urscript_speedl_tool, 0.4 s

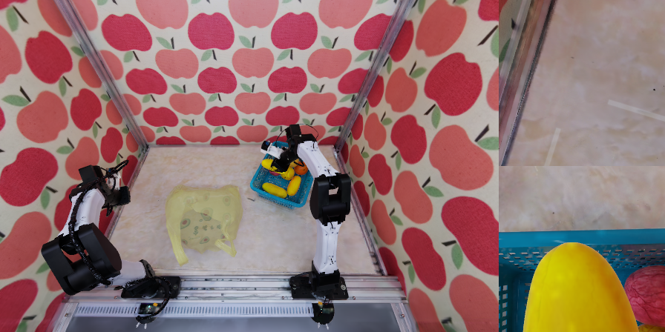R 107 721 593, -45 86 24, 44 -1 90, 39. L -522 727 430, -15 88 46, 96 1 29, 28. Camera 879, -1 77 64, 100 1 0

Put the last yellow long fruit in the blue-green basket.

speedl(in_tool([-0.093, 0.034, 0.099, 0.00, 0.00, 0.02]), a=5) # right
rq_move(164) # right
speedl(in_tool([0.000, 0.000, 0.000, 0.00, 0.00, 0.00]), a=5) # left
rq_move(178) # left
